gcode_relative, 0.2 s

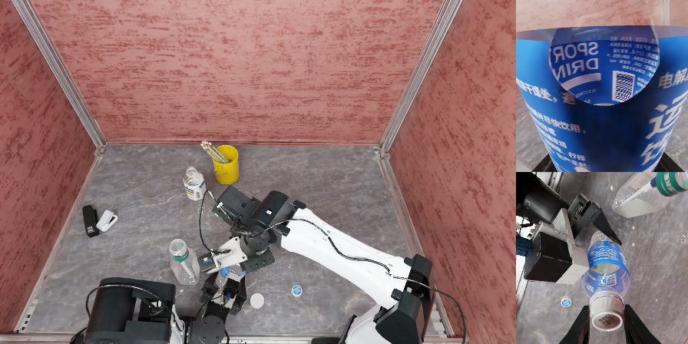R 169 -32 218, 11 24 -96, 89 41 20, 29. L 178 7 92, 96 -26 -8, -27 -92 -30, 62. Camera -121 -62 886, 63 0 -77, 1 -100 1

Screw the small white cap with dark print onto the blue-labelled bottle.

T1 G91 G1 X-0.9 Y-0.1 Z-0.4 A1.1 B4.3 C-17.1 S23.2
T2 G91 G1 X-0.6 Y0.3 Z0.1 A0.1 B-0.1 C0.0 S21.1
